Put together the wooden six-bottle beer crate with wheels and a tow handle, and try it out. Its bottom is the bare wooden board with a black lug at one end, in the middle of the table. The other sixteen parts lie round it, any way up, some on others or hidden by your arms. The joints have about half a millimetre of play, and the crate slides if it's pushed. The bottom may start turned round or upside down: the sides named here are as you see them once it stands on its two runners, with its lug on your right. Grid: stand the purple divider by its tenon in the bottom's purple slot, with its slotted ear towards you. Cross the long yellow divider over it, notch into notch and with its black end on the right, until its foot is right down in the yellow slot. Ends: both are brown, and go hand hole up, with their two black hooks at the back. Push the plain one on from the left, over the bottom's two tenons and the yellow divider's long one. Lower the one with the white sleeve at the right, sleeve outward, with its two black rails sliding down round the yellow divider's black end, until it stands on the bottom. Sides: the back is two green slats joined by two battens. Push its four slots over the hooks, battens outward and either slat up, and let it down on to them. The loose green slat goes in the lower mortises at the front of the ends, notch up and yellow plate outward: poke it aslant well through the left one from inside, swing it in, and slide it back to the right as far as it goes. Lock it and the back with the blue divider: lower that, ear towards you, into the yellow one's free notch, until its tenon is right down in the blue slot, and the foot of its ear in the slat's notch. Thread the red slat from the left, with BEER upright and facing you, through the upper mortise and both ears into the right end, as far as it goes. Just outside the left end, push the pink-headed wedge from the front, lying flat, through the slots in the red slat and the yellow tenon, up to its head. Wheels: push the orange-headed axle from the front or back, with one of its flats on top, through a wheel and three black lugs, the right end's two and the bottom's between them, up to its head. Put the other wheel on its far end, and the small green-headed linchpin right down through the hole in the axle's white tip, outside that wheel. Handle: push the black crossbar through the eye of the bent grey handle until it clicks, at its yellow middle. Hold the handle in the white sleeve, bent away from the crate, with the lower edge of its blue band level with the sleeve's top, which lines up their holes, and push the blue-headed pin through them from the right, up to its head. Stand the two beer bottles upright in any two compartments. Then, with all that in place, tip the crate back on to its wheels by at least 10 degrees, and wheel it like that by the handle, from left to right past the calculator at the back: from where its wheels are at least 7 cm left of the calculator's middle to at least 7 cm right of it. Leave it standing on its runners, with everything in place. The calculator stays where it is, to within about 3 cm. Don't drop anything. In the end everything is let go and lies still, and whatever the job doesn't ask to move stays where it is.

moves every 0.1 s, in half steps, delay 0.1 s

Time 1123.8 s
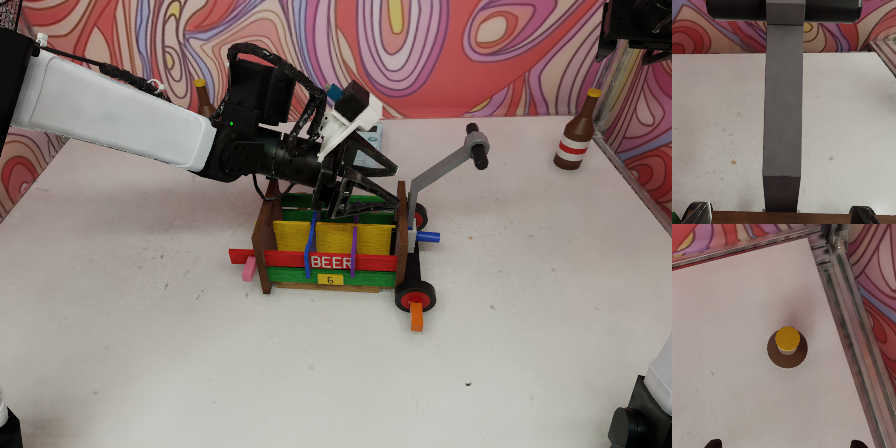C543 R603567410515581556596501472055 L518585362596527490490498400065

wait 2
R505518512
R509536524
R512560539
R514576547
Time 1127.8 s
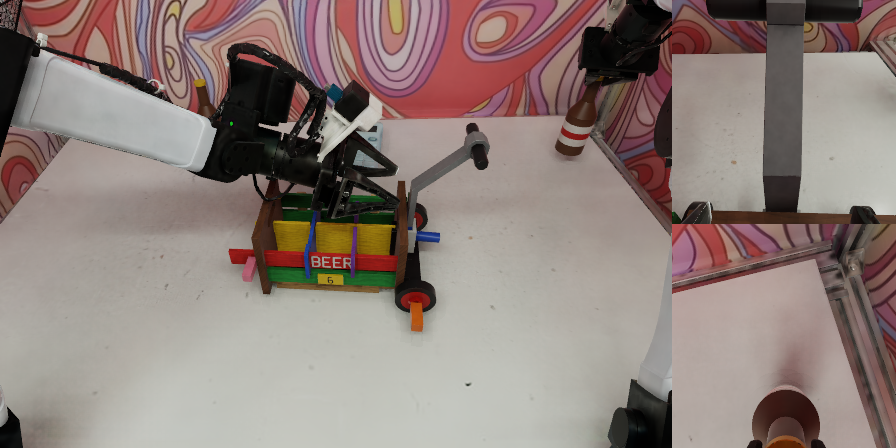C543 R606583427515581557596501473021 L518585363596527490491498400065

R422466487
R426474485496502502490
R419470480
R433466480
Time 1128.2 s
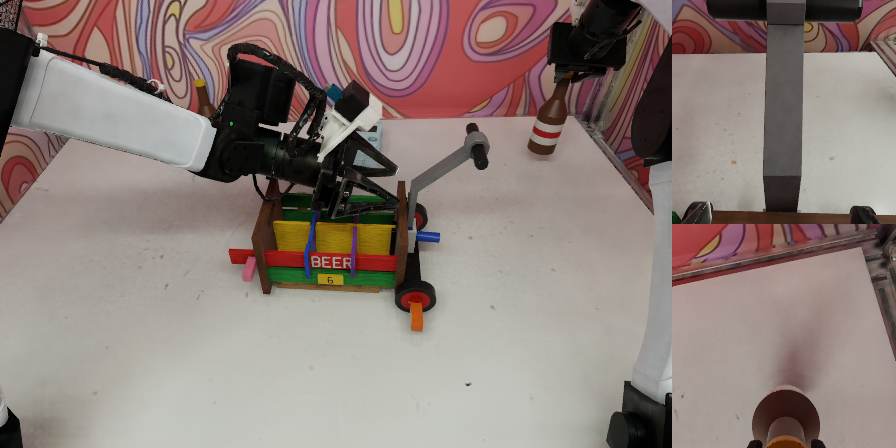C543 R593582427511583555597502477021 L518585363596527490491498400065

R428460477500504500490
R425454470
R421446465502506501490
R435442469504506500490
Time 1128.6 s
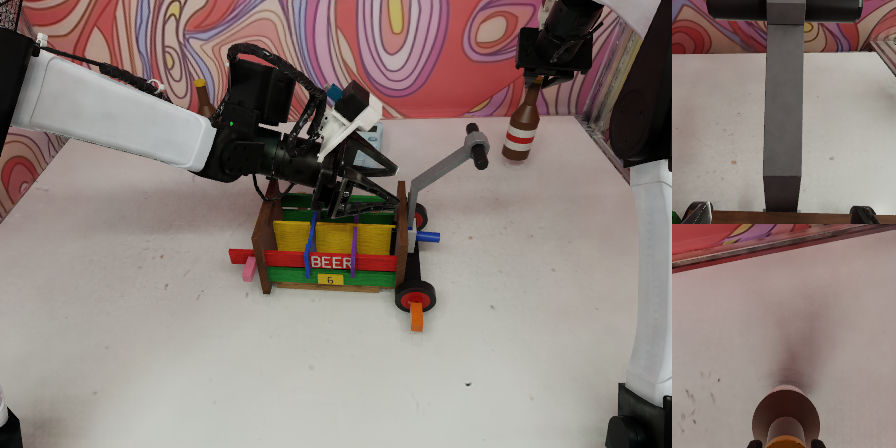C543 R581584426510585552598502479021 L518585363596527490491498400065

R433438468504504500490
R433440463504506500490
R427440458503506499490
R437442461505506499490
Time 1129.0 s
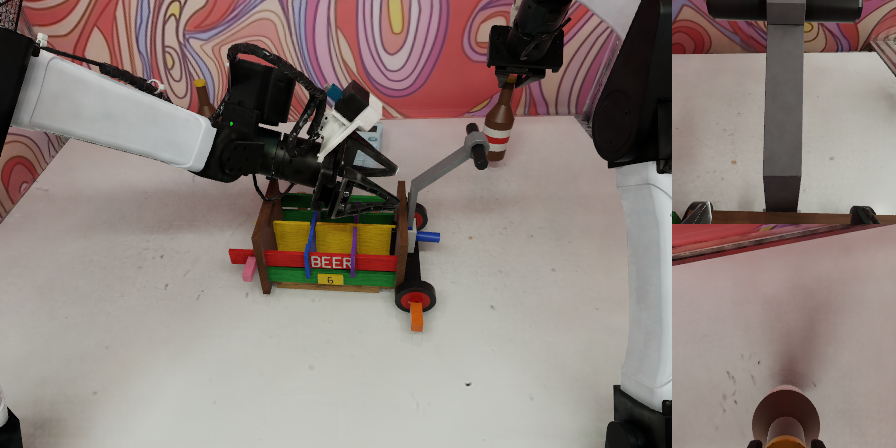C543 R569582424508586551598502480021 L518585363596527490491498400065

R435442457505506499490
R438442452505506499490
R432442449505506499490
R445446456505506499490
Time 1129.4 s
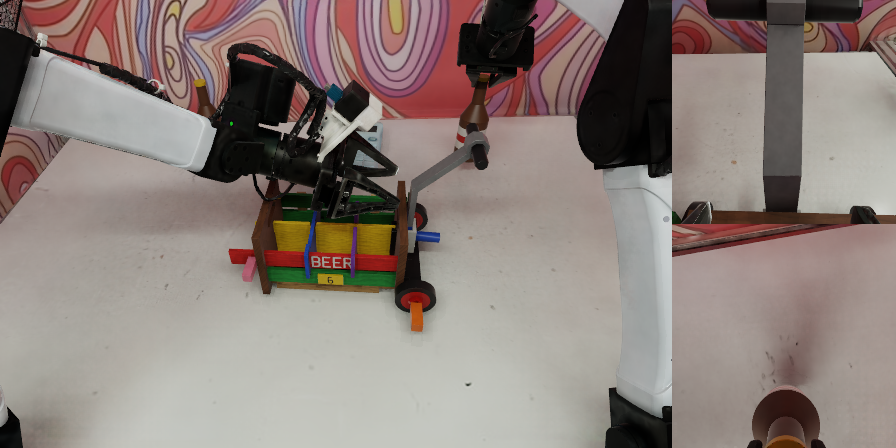C543 R557580421508586551598502482021 L518585363596527490491498400065

R444446453505506499490
R446446450504506498490
R439446441504506498490
R450446447505506499490
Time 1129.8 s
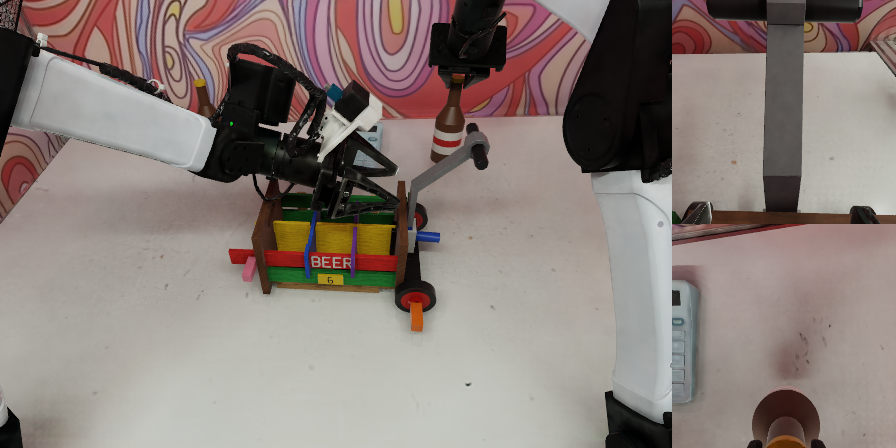C543 R545578416507586550599502484021 L518585363596527490491498400065

R450442443507506500490 L488500509497496501500
R454442441507506500490 L474498517495494501500
R448444435506506497490 L463498525492490502500
R459448444506506497490 L466494522493492500500
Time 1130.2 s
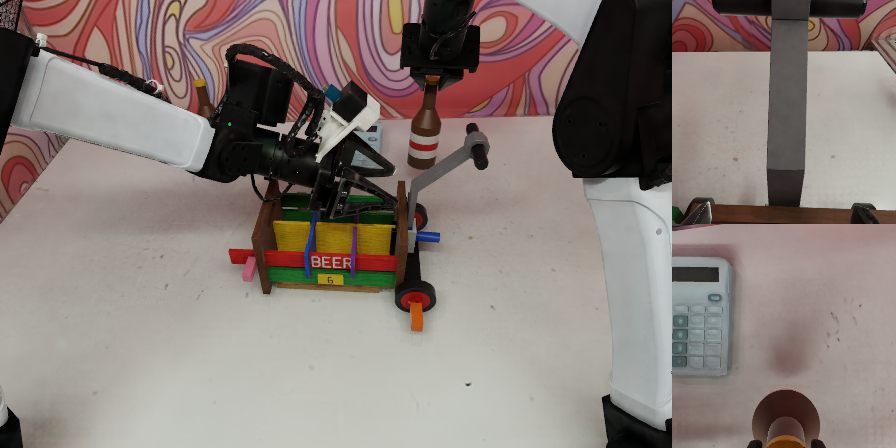C543 R534575411506586551599502486021 L516585364596527492492497400065

R456450440506506497490 L454492527488490500500
R459450435506508497490 L442488531486488501500
R456448428506508497490 L427486541481484501500
R465448438506506497490 L439482529484488500500
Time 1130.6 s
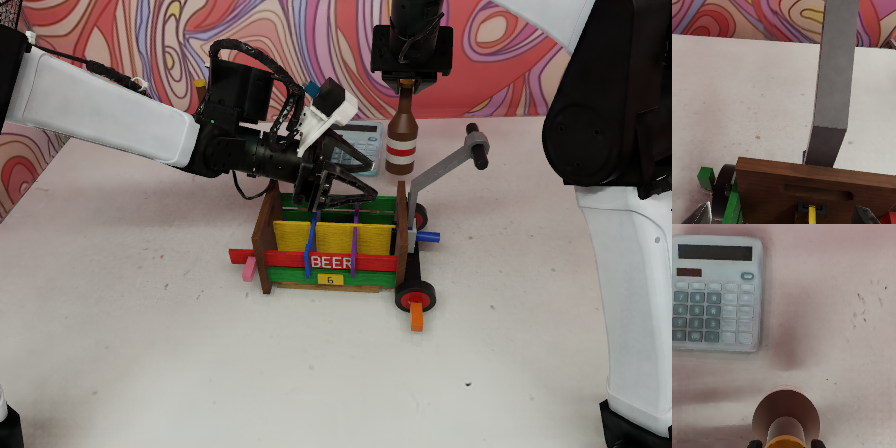C543 R524574404505586551599501487021 L509587370596529498500493400065

R468448435508506498490 L441478526484490500500
R472448433508506498490 L439478525482490499500
R466446423508506498490 L430476533479488500500
R474446434508506498490 L439472529485488498500
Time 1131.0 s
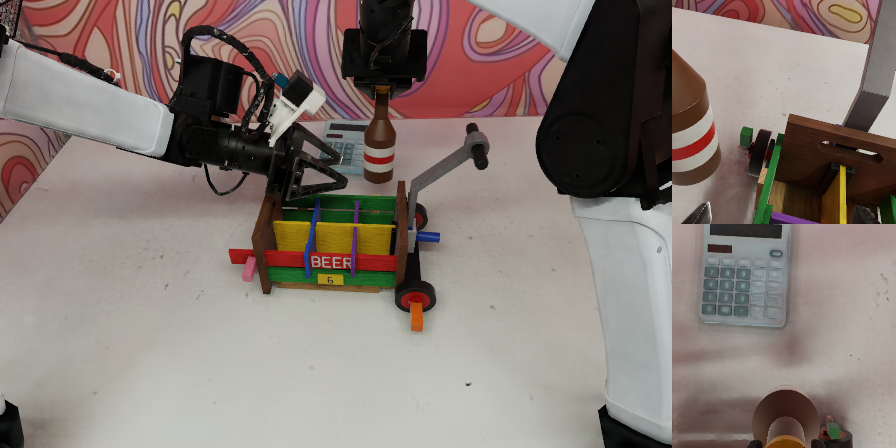C543 R514572396505586551599501490021 L499588377595531505510484402065

R474448429510506499490 L447466527488490497500
R479452428510506499490 L451464525488492497500
R476448421511506497490 L444462532486490496500
R484448433511506497490 L452464527490492497500
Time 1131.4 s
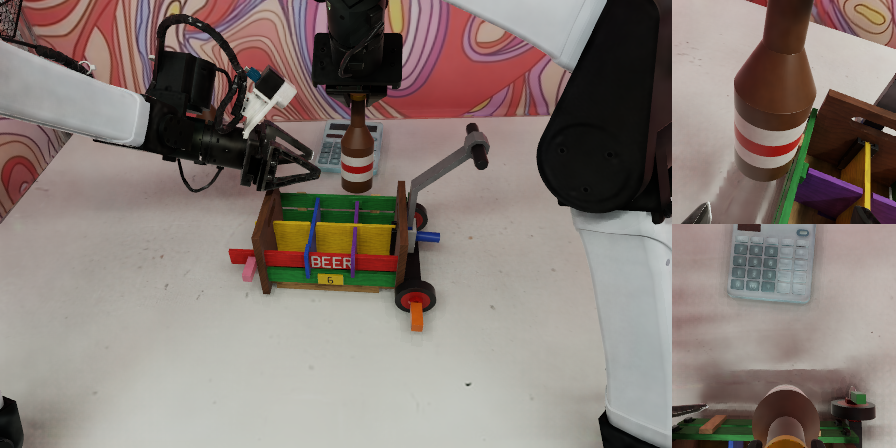C543 R506569387503585553600501492021 L489588383594533510519477404065

R485450434510506499490 L464470518490494497500
R496454440510508499490 L477474508491498495500
R501452443511508497490 L483474506493500496500
R503452446511506497490 L481472510496500495500
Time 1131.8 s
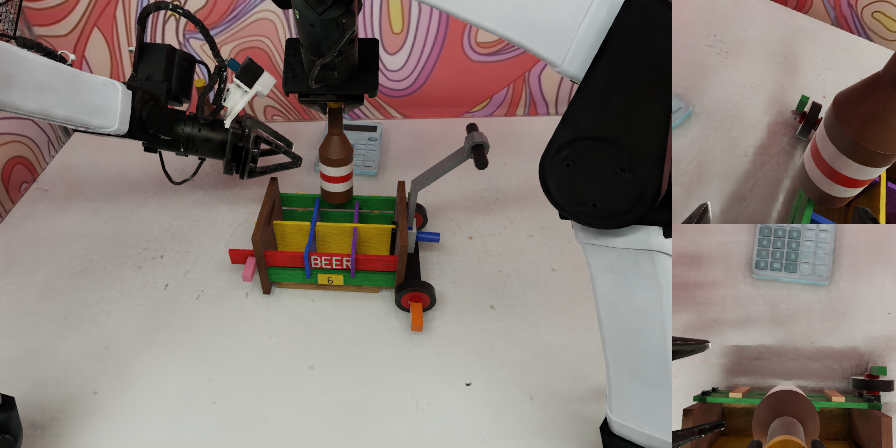C543 R498567379502584554600501494021 L483588387593534514524473407065

R507454453510506499490 L482472511
R517458466508508498490 L491476504
R525470477508508498490 L496480500
R529476482508508498490 L499482497
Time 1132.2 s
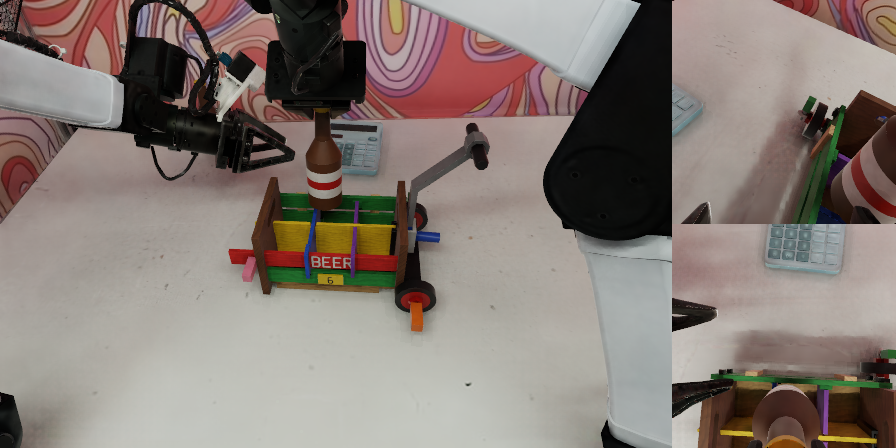C543 R495566374502584555600501495021 L481586388593534515526472408065

R527480486510508499490 L498482499
R521478487512508500490 L498482499
R517476491513506501490 L498482499
R517476491513506501490 L498484499
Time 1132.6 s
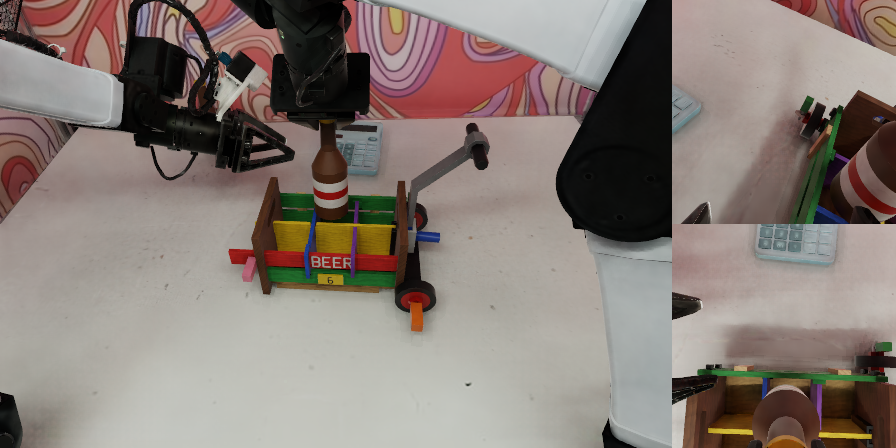C543 R497569373504584554600500494021 L481586388593534515525471408065

R516474493511506502490 L498490499
R516474493511506502490 L500494500
R513472494509506501490
R513474494509506501490
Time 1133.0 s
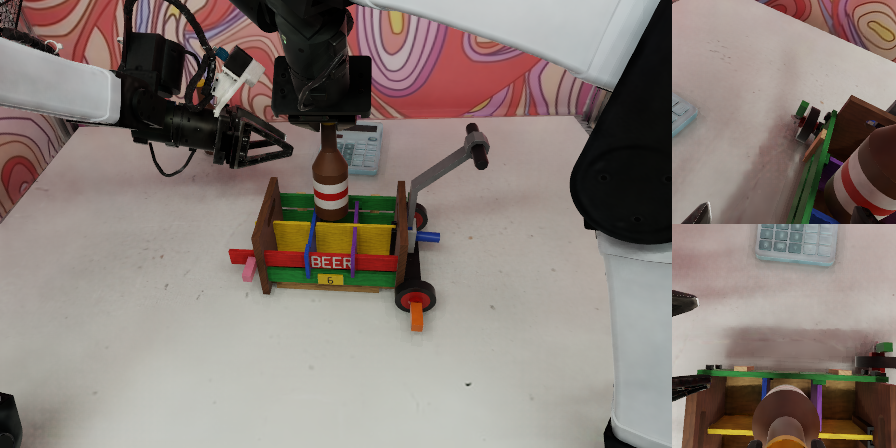C543 R497569372503584555600500494021 L481584388594532513523470407065

R515474495510506499490
R513474494510506499490
R513474494507504500490
R511476493506504501490
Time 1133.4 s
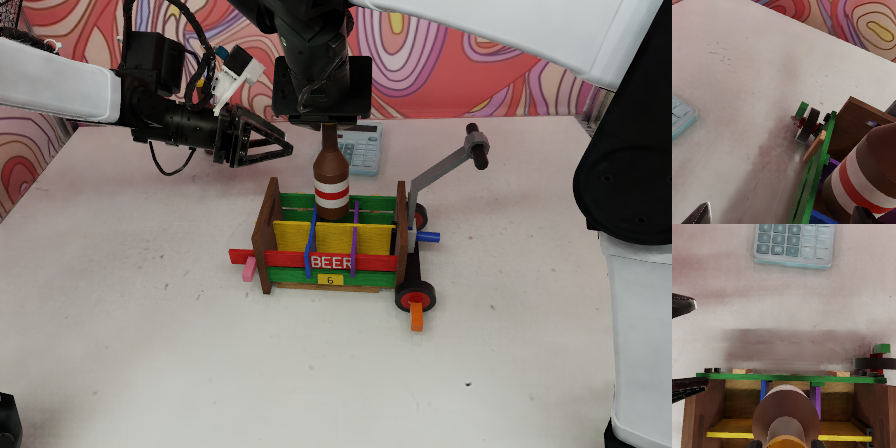C543 R497569373504583556600500493021 L481584388594532513523471407065

R512482495
R507492495
R504502498
R501510498
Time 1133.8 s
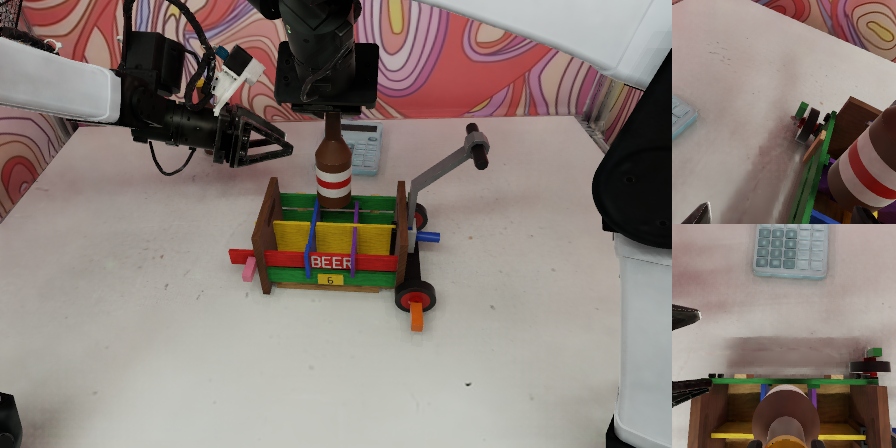C543 R498565372504581559600502491021 L481584388594532513523471407065

R499510497
R498508499
R498506499
R497506501
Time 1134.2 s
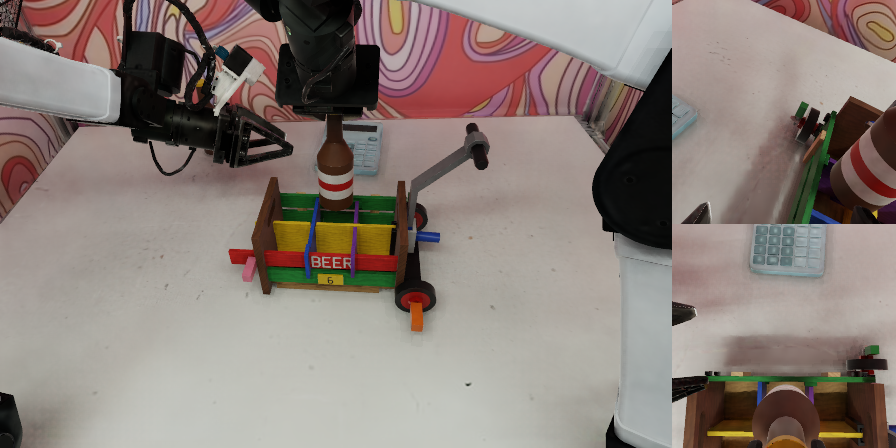C543 R499565372504581558600501491021 L481584388594532513523471407065

R497504501
R497504501
R497504501
R497504501
R499514502
R500526504
R498542503
R497544505499500502490
R494546506
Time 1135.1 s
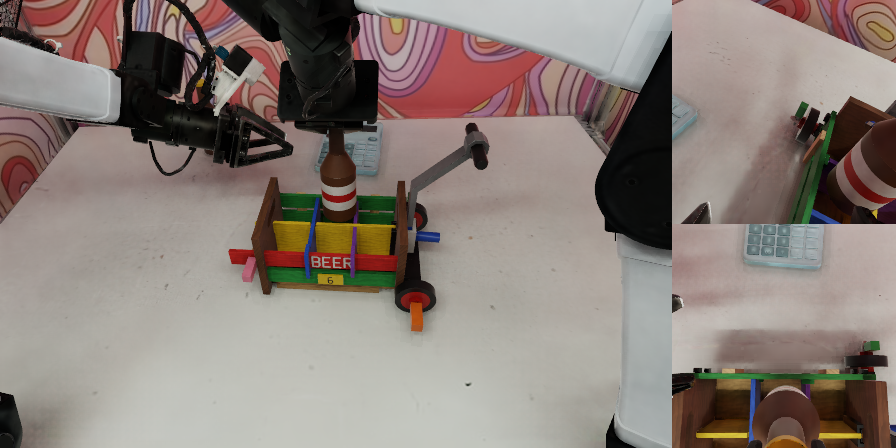C543 R499569371506581558600499491021 L481584388594532513523471407065

R493560508
R491570508
R489578510493498500490
R488586509489498498490
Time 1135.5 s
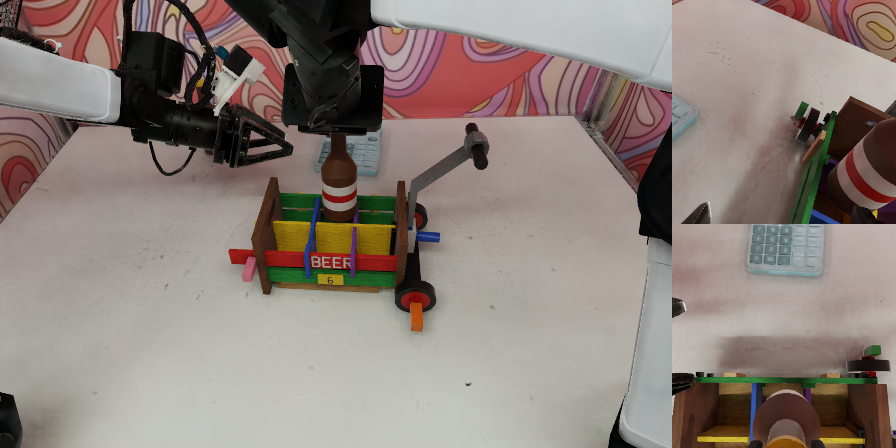C543 R500569371504578562600502491021 L481584388594532513523471407065

R487592506486498496490
R485598505484498495490
R487600502480498495490
R488606497478496494490
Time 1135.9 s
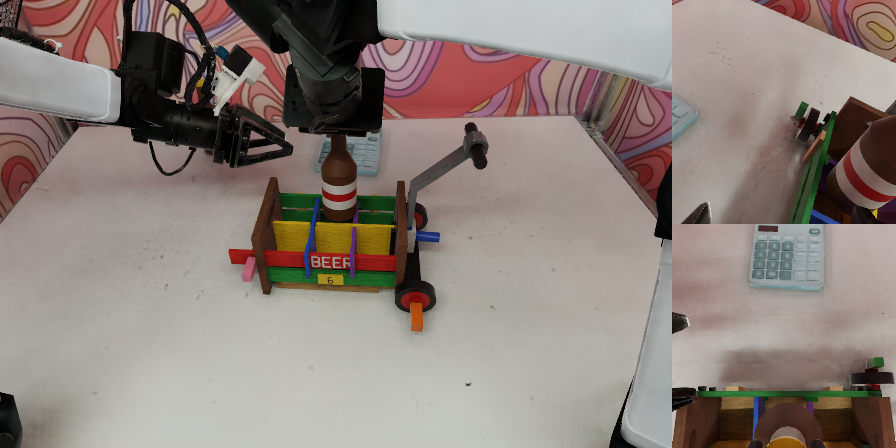C543 R500569373504575566599504490021 L481584388594532513523471407065

R488612493474496494490
R489614491472496493490
R489614487469496494490
R490614485467494493490
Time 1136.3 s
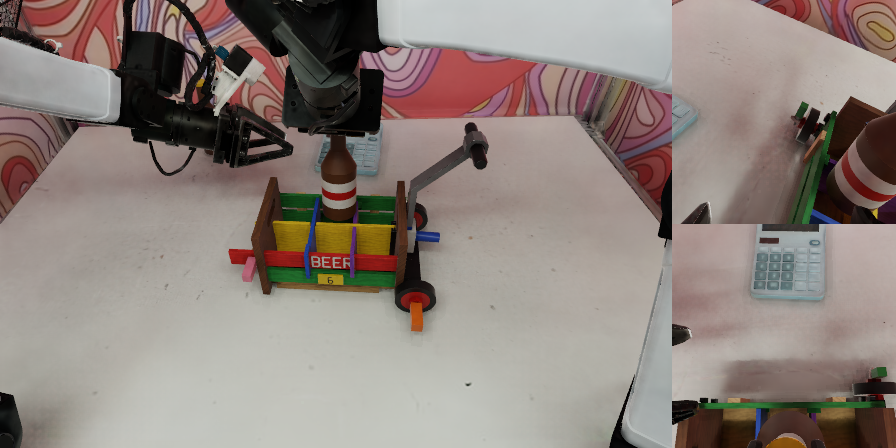C543 R500569374504572569599505490021 L481584388594532513523471407065

R490614485467494493490
R491614483467494493490
R489614482466494494490
R490614481466494494490
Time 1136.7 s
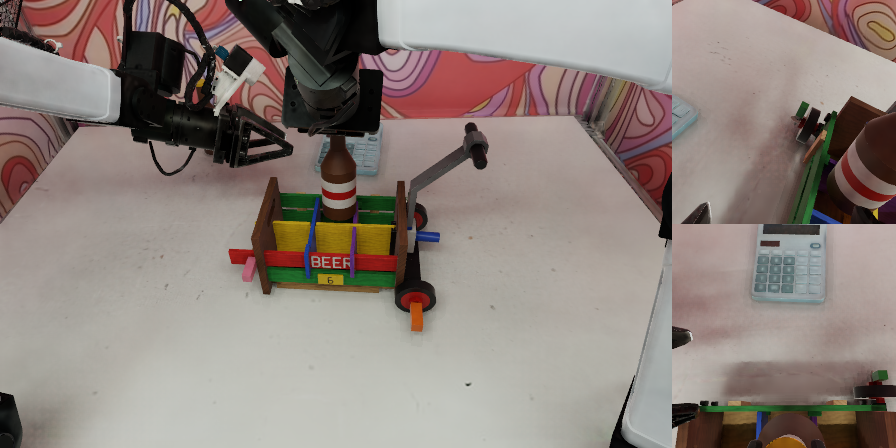C543 R500569374504572570599505490021 L481584388594532513523471407065

R490614481465496493490
R490614481465496493490
R490614481465496493490
R490614481465496493490
R490614481465496493490
R490614481465496493490
R490614481465496493490
R500500500500500500490
hold
R498504499
R500506500
R500498500
R498492499500500500490
R496492495504500498490
R493490492508500498490
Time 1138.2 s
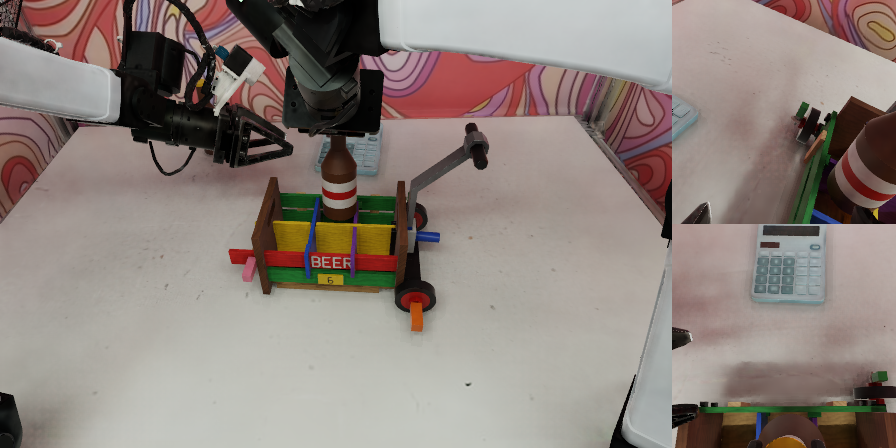C543 R500569374504571570599505490021 L481584388594532514523471407065

R492490491513500498490
R493490492515502497490
R499488497513504501490
R501488503510504503490
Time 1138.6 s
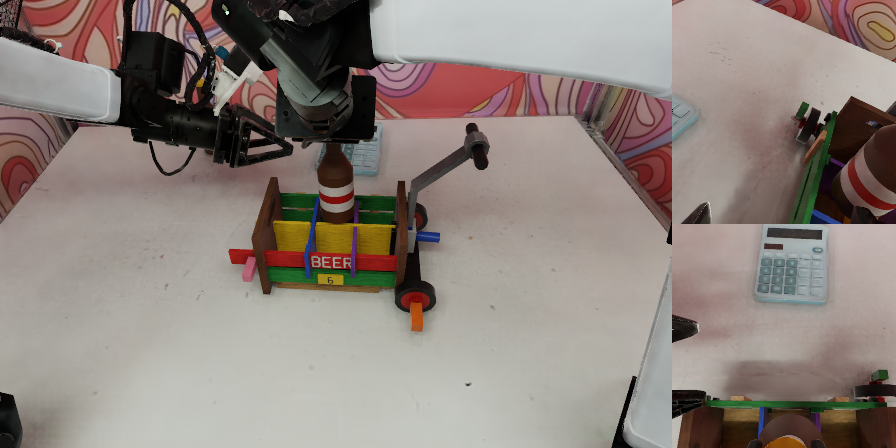C543 R498569372505568573600502492021 L481584388594532514523471407065

R503490506507504504490
R503490506505504503490
R504490505504502505490
R504490505504502505490
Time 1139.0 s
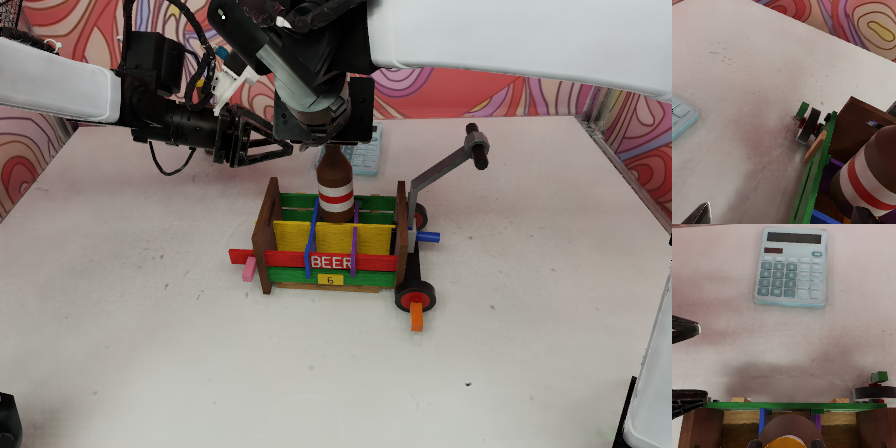C543 R498569372505567574600502491021 L481584388594532514523471407065

R504490505505502503490
R502490504
R501490503
R503490502
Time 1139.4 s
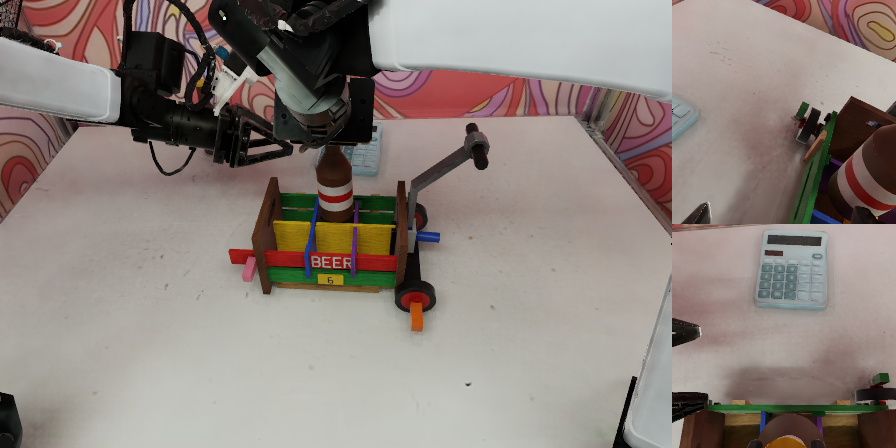C543 R498569372505567574600503491021 L481584388594532514523471407065

R502492501
R503492499
R501494498
R500498500
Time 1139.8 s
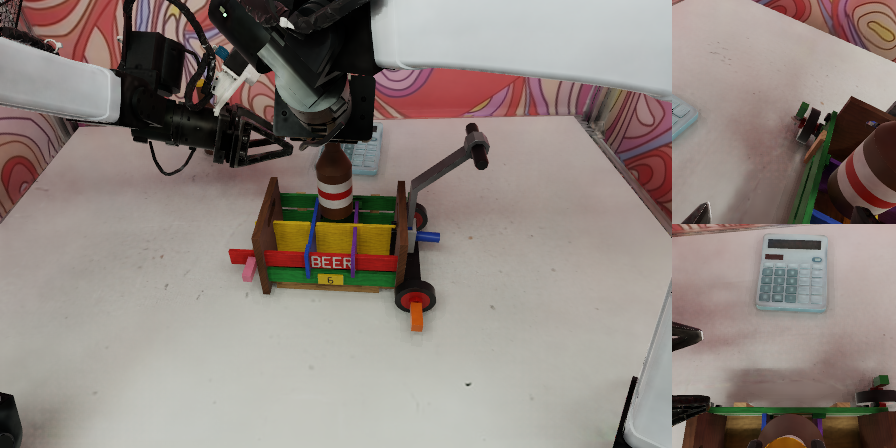C543 R498568372505566575599503491021 L481584388594532514523471407065

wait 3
R502506504499500502490
R505512507
R503512506498500503490
R503512506
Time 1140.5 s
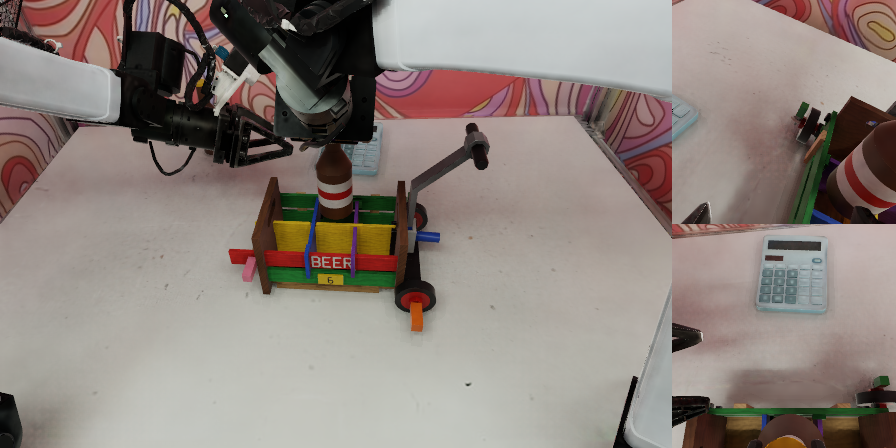C543 R498569373505566575599504490021 L481584388594532514523471407065

R500510504
R497514501
R497514501
R497514501
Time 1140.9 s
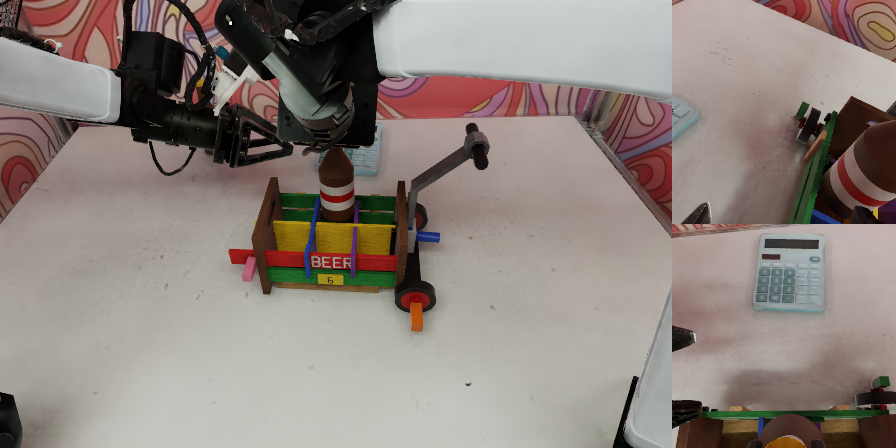C543 R499571373505566575599504490021 L481584388594532514523471407065

R497512501
R497510501
R497506501
R497502501
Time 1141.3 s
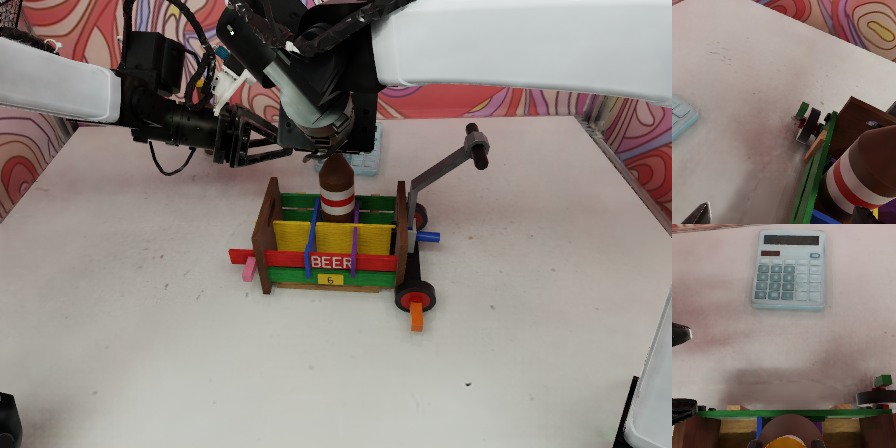C543 R499572373505566575599504490021 L481584388594532514523471407065

hold
hold
R498504499
R498504499
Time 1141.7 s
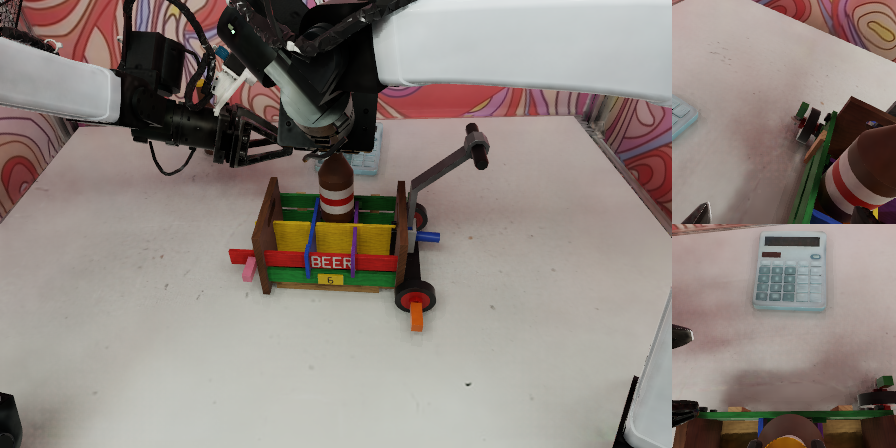C543 R499572373505565575599505490021 L481584388594532514523471407065

R497504498
hold
hold
hold
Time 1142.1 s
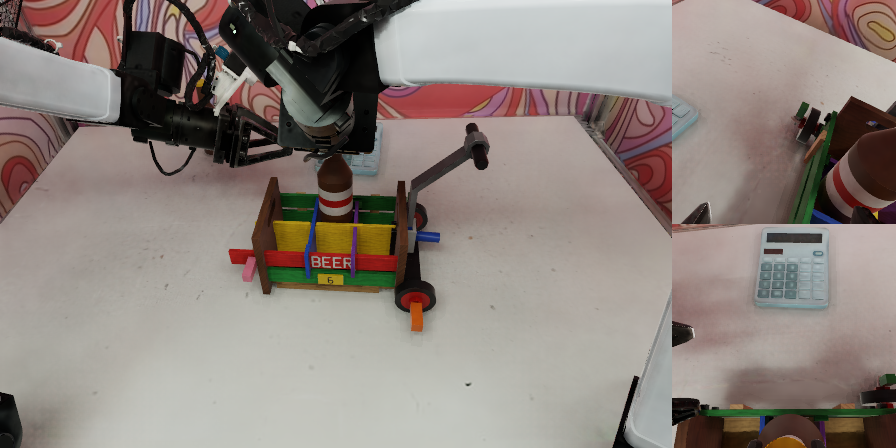C543 R498572373504566575599505490021 L481584388594532514523471407065

hold
hold
R498520499
R498536496
R497534498
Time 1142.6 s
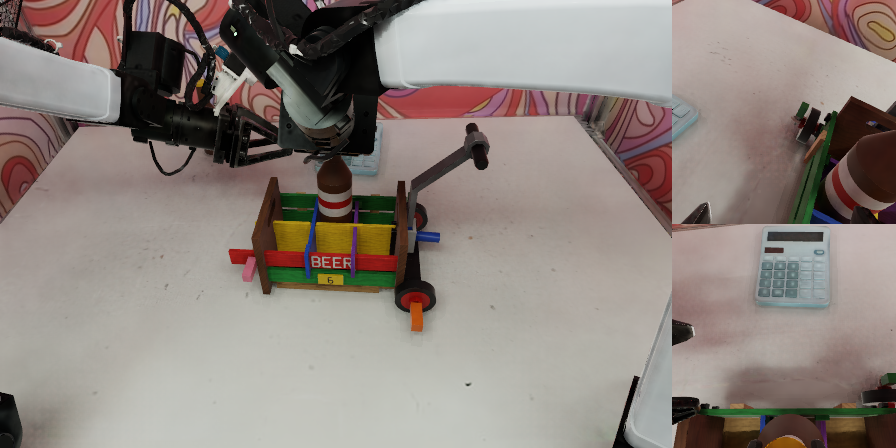C543 R498574373504566575599505490021 L481584388594532514523471407065

R494528499
R493524500
R494528499
R494522499
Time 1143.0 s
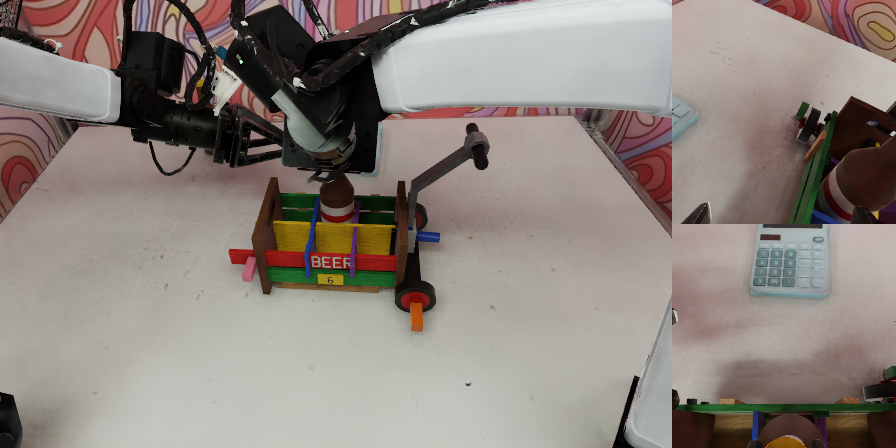C543 R499579373504567574599505490021 L481584388594532514523471407065

R493516500
R493516500
R496516500
R496518500
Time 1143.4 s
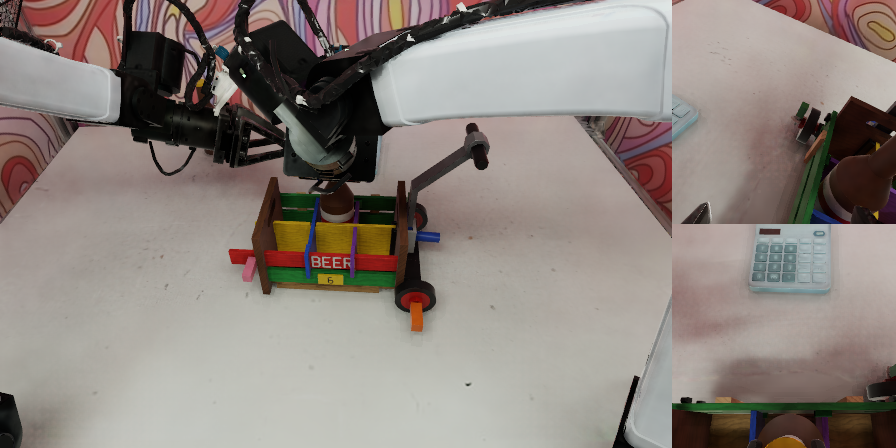C543 R499582373504567574599505490021 L481584388594532514523471407065

R496518500
R495514501
R495508501
R496508500
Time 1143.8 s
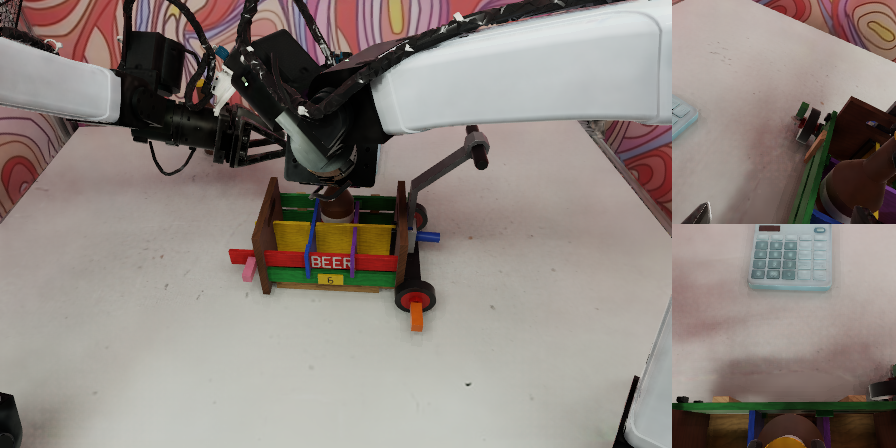C543 R499584373504566575599506490021 L481584388594532514523471407065

R496508500
R497510498
R498510499
R498508499
R498508499
R498508499
R498508499
R498508499
R498508499
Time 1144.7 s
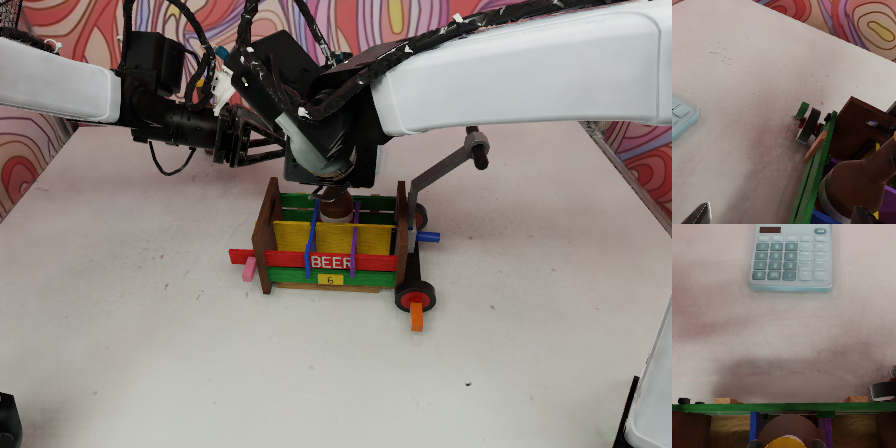C543 R499584373504566575599506490021 L481584388594532514523471407065

R498508499
R498506499
R497508501
R499508502
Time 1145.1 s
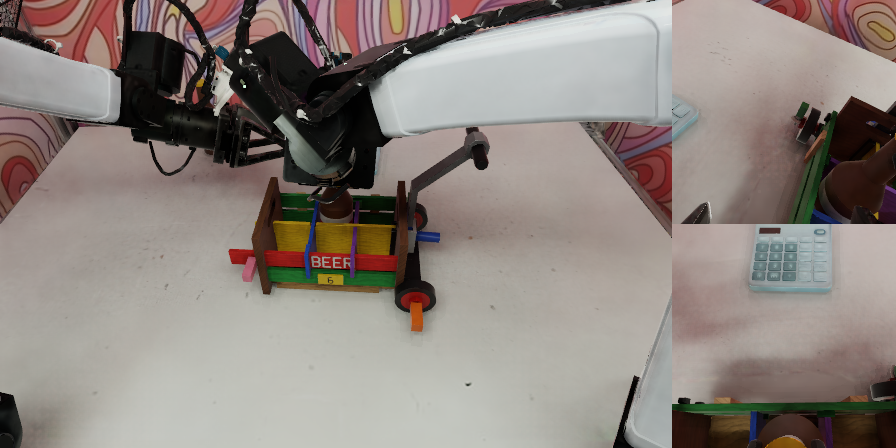C543 R498584373504566575599506490021 L481584388594532514523471407065

R500506500
R500506500
R500506500
R500506500
R500506500
R500506500
R500506500
R500506500498498499540 L483496509501494503487
R498506499498498499540 L467492520501488505487
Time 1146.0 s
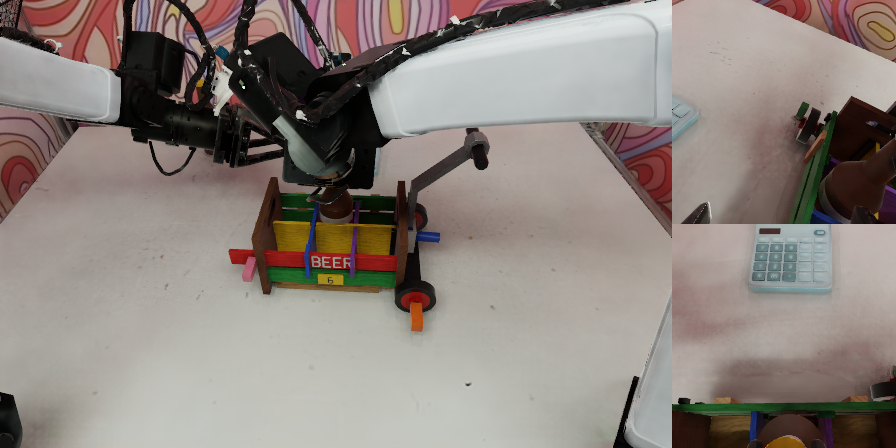C543 R498584373504565576599506490025 L481584388594532514523471407063

R498504499498498499539 L444488537501478510493
R504490498502500501511 L429480547504472514500
R504484498502500501505 L434476542505474515500
R504484498 L433472540507474516500
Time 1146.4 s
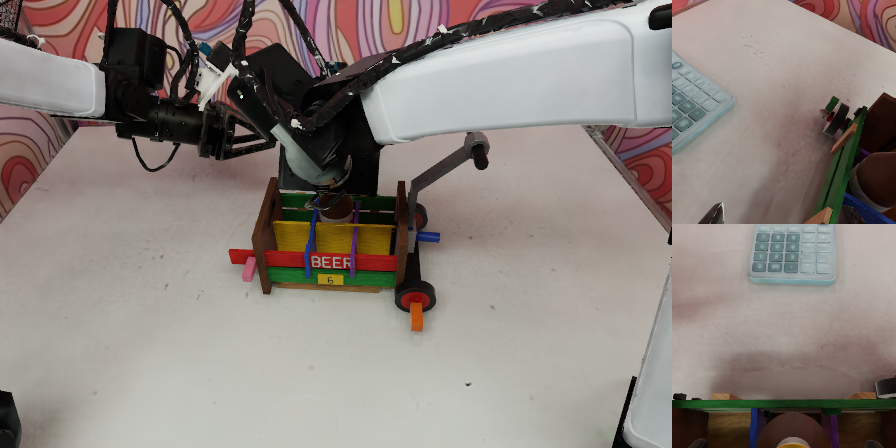C543 R498587373504567574599504490068 L473585394590536523535471411053

R504484500 L431466539508474518500
R504484500 L430462540509474517500
R503484499 L426460543511474518500
R501486498 L425462542510472519500
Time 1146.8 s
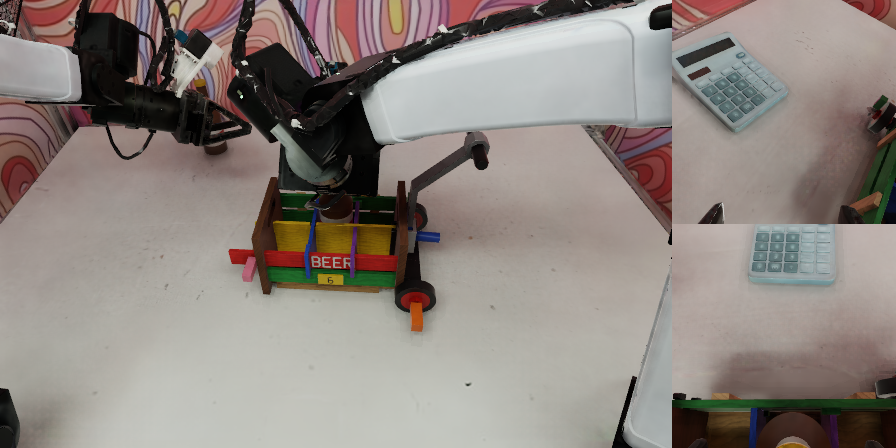C543 R498586373504567574599504490068 L462583402583542536549475417053

R501486498 L427464538508474518500
R500490500 L426464540508472518500
R499494502 L422466543508472518500
R499496502 L426470540508472518500
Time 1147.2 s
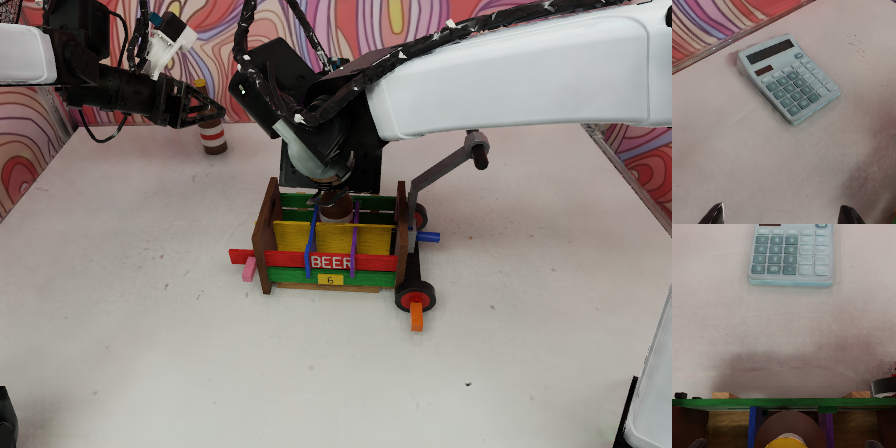C543 R498585372504567574599505490068 L450580409574548548562481424053

R498496503 L425472542505472519500
R498496503 L422478543505470519500
R498496503 L424484544503470518500
R499488490 L428496539500472516500
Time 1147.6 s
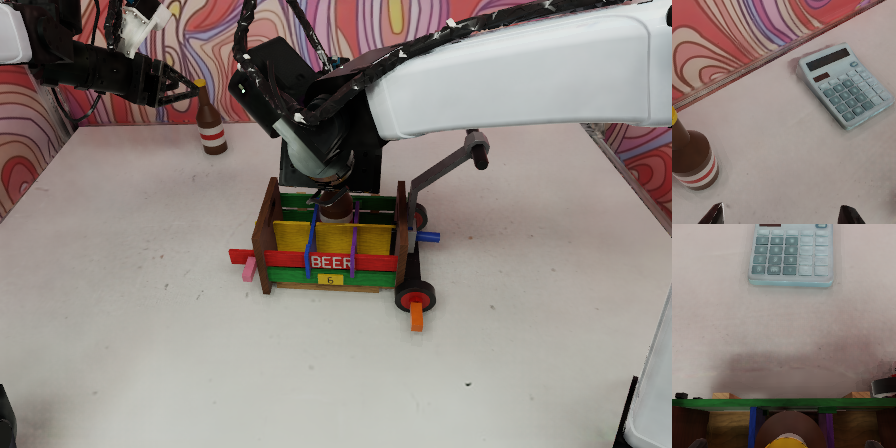C543 R498585372504567574599505490068 L439574416562550561574490433053

R498482480 L438504535496476514500
R501478475 L448508530495480513500
R499474474 L456508523494482510500
R501482482 L471510513496488507500
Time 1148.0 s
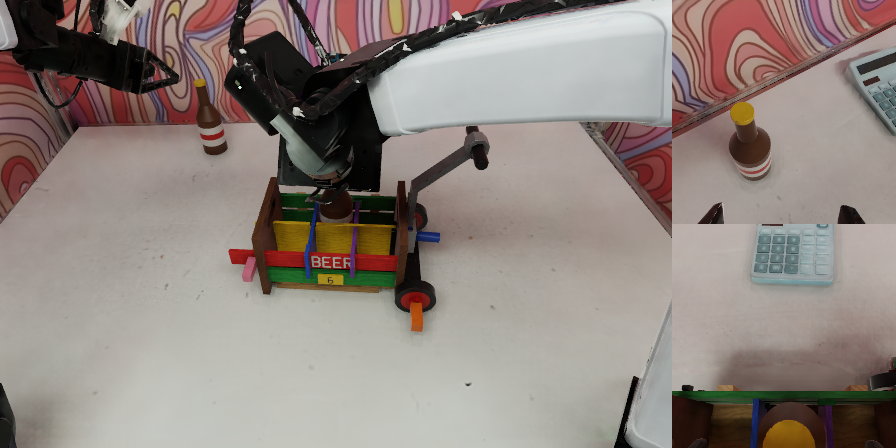C543 R498583370503567574599505491068 L430572422551553568581496442053

R505486484 L478510510497490505500
R505488484 L481510510495492504500
R504484481 L482510511496492502500
R503482483 L481508512498492503500
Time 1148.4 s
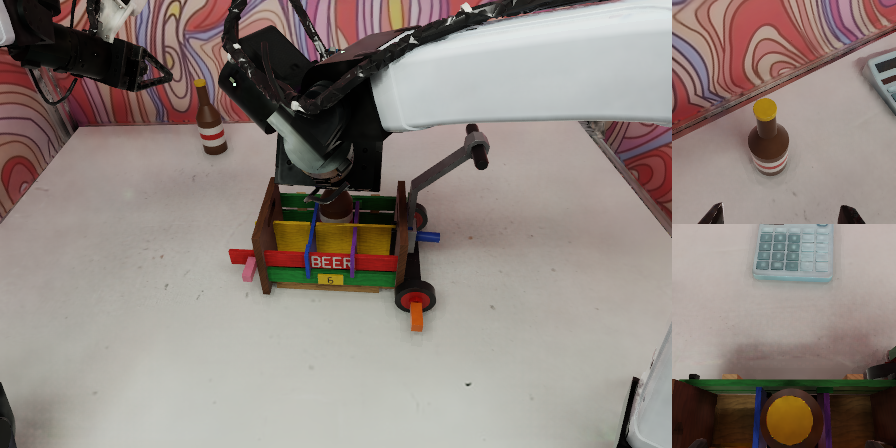C543 R498581368503567574600505491068 L427572423547554570584498445053

R505480484 L482508511498492503500
R505482484 L482506511498492503500
R504486486 L484504512498494503500
R503490490 L486504508497494501500
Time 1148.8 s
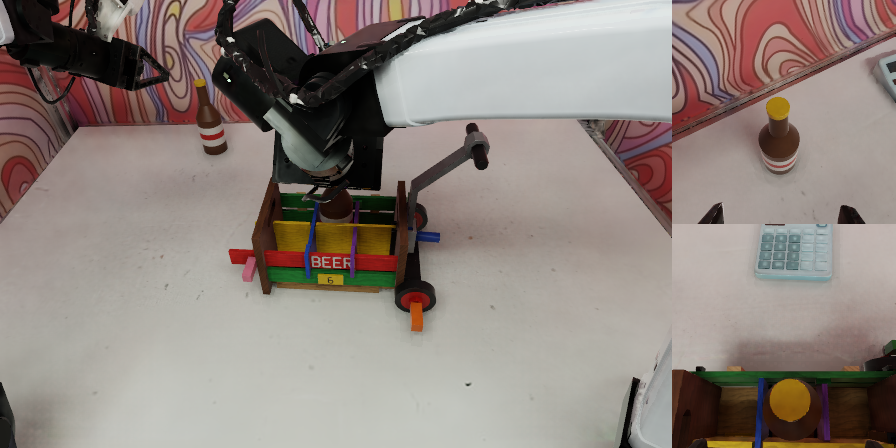C543 R497579365503567574599505491068 L425572424544555571585499447053

R505494496 L490506506
R504494498 L494510503
R504494498 L494510503
R503494499 L495510501
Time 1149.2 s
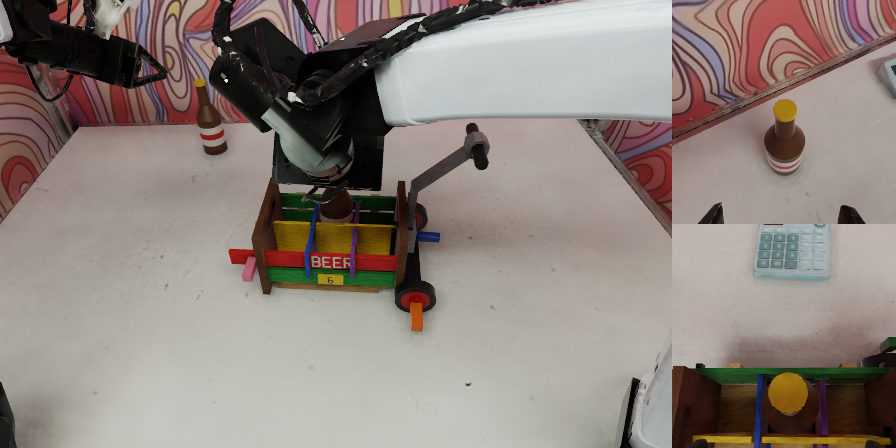C543 R498578365504567574599505491068 L425571425543555571586499448053

R503496499 L495508501
L496504502
hold
hold
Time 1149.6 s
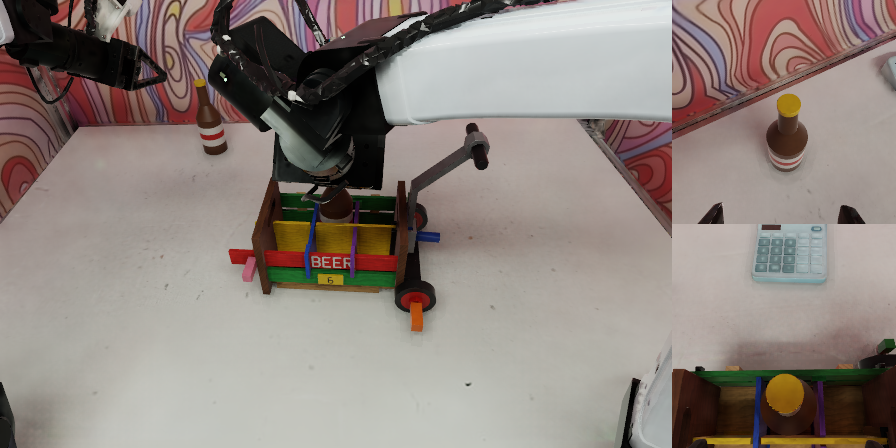C543 R498577364504566575599505490068 L424573425543556571586499449053

hold
hold
L514510515
L526522531
L541540549
